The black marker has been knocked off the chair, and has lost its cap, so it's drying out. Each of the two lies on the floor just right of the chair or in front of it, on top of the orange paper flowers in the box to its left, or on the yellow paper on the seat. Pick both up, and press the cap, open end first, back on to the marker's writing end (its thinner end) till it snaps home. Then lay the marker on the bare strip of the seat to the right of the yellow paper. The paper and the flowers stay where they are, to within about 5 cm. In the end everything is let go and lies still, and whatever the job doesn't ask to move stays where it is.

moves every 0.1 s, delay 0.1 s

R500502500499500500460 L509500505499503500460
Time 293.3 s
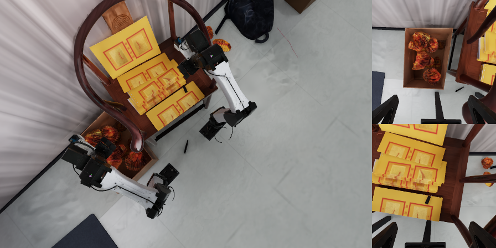C579 R502710361468589533569498572094 L409710263467589533567497574095

R500504500499501499460 L518500510499506499460
R499509499498502499469 L540501521497512498468
R498513499496503498489 L558501526496517498488
R498516499496503497494 L570503525495519497494
R497515499496504498500 L570504520494517497500
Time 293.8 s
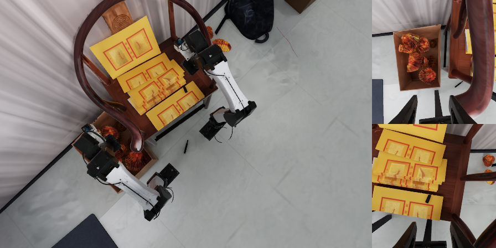C579 R502713361470590531570499571045 L425710275476589538582498557044

R497516499496504498500 L566509515493515497500
R497516500495505498500 L563514515492514497500
R497516500495505497500 L561521512492514497500
R497518500495505497500 L561525512492514498500
R497519499495505497500 L557537511491513499500
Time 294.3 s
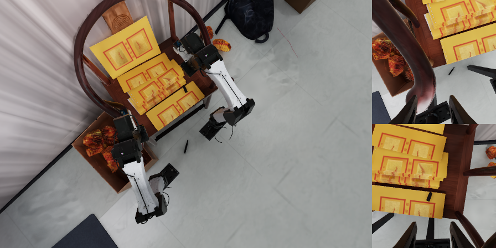C579 R501719360474593527573500568045 L454716283492594534596498529044

R498519498495505497500 L553544512491512500500
R497518499496505497500 L543555510490510501500
R497517499496505497500 L538561509491510501500
R498517499496505497500 L532565506492509501500
R498517498496505497500 L531567504493509501500
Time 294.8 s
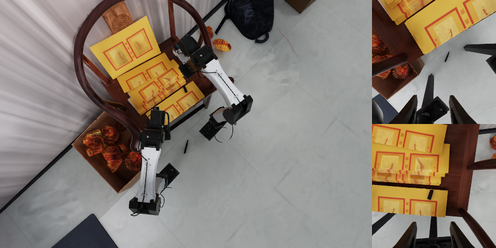C579 R501725360479595523576501565045 L474739285498598519600500507044

R498518498496505497500 L528568502493509501500
R498518498496505497500 L526570500493508501500
R498518498495505497500 L524570497493508501500
R498517498495505497500 L523571495494507500500
R498518497495505496500 L522571492494507499500
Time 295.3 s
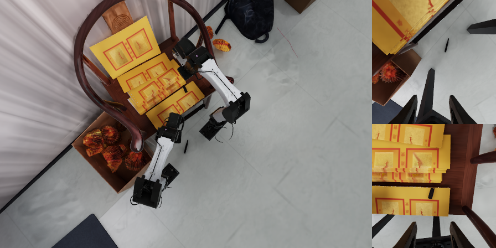C579 R500731359483597518579502561045 L484769281497600505600503492044

R499519497496505496500 L520572491494507499500
R499519496495505496500 L518573490493506498500
R500519496495505496500 L517573490493505497500
R499519497495505496500 L513574491493504497500
R499521496495505496500 L511574493494504497500
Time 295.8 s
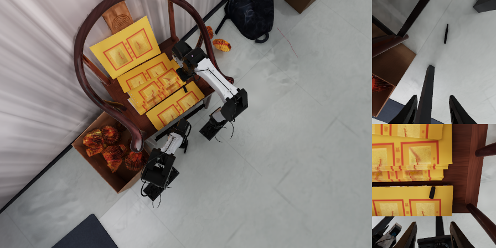C579 R499738358488598514582502557045 L489800274495599491599503483044

R499521496495506496500 L510573496495503496500
R499520495495506496500 L511571497496503496500
R500520495496506495500 L513569501497503496500
R500520495496505495500 L516568505498503496500
R500521495495505495500 L518569512500503496500
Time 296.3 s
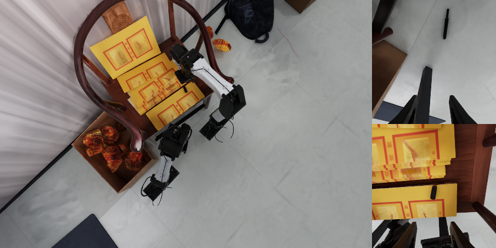C579 R499745357492599509585502552045 L491830271496598482598501480044

R501521495495506495500 L518571512500503496500
R501522495495506495500 L517573512499502496500
R501522493495506495500 L516573512499501496500
R501522493494506495500 L515573511499501496500
R501522493494506495500 L515572509499501496500
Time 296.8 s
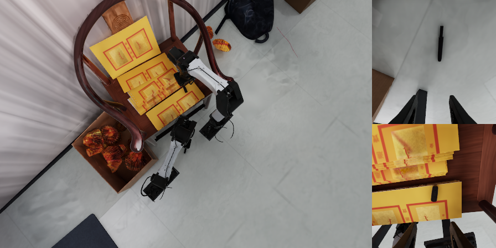C579 R498753356497600504588501547045 L498861280500599485598497479044

R501518494495505495500 L511558503498501497500
R501515493496504496500 L507543498497501498500
R501509494497502497500 L502521492496501499500
R502506494498502497500 L500509489495501500500
R503504495498501497500 L498503486495501501500
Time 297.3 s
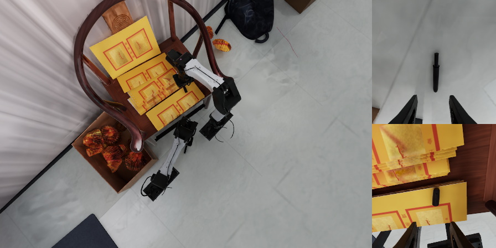C579 R497757356499600502590500544045 L502877285503599488597494478044

R503504494497501497500 L497502485494501501500
R504504495497501497500 L497502485494501501500
R504504495497501497500 L496502485494501501500
R504503495498500498500 L496502485495501501500
R503502495 L496502487495501501500
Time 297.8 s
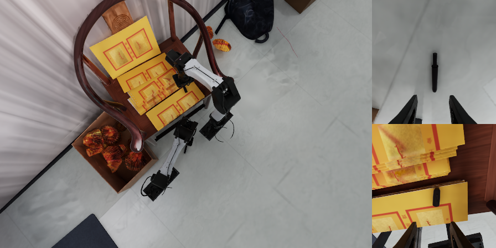C579 R497758355500600501590500543045 L502877283503599486597494477044

R503501496 L497501491497500501500
R502499497 L498500495
R502499498
hold
hold
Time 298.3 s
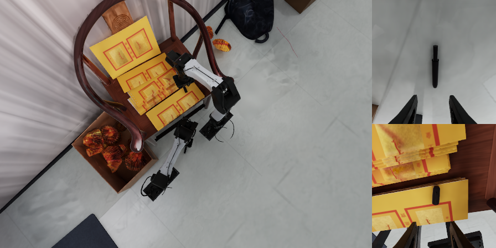C579 R498758354501600499590499543045 L501877281502599483597494477044

hold
hold
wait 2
R501507500500501500500 L501507500499500500500
R502514500 L502515499498500500500
R502524501501502500500 L503524497496499500500
